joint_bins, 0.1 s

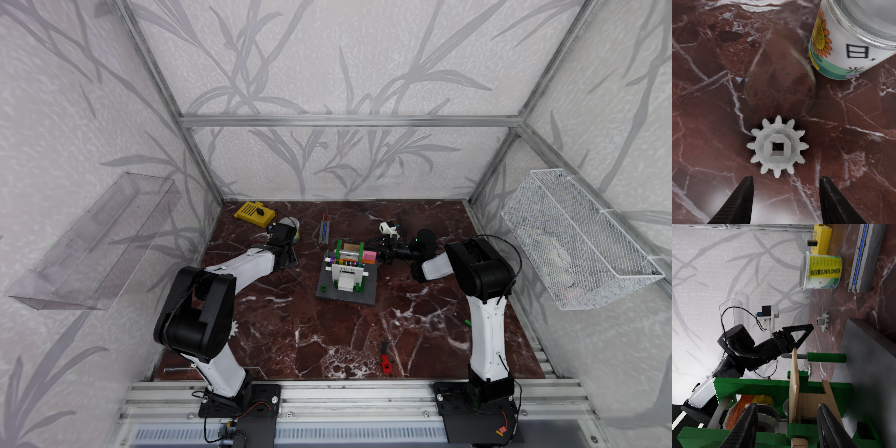R joints 12 132 59 75 -70 90, 416 -55 114, 14 99 1, 4 1 -100, 43. L joints -14 101 59 -21 -16 -32, 399 248 56, 49 16 -86, 35 -94 3, 47. Camera -51 61 800, 64 -1 -77, -1 -100 0

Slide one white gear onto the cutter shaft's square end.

128 128 128 128 128 128 119 128 128 128 128 128 128 125
